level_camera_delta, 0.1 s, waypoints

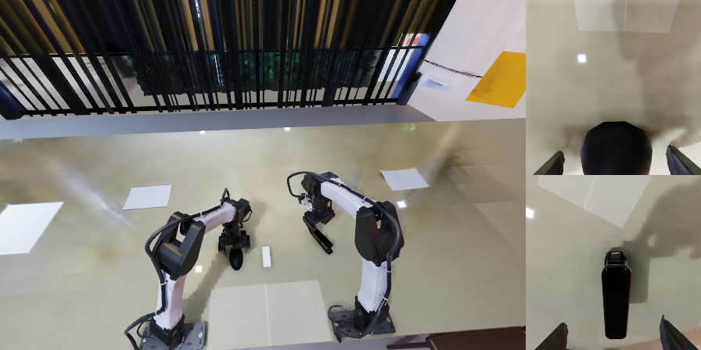R 225 774 417, 11 98 -15, 85 -1 53, 70. L -117 846 339, 3 96 -28, 99 1 12, 79. Camera 861, 0 74 68, 100 0 0

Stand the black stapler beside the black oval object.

R502519498501501502496 L500481513500500499501
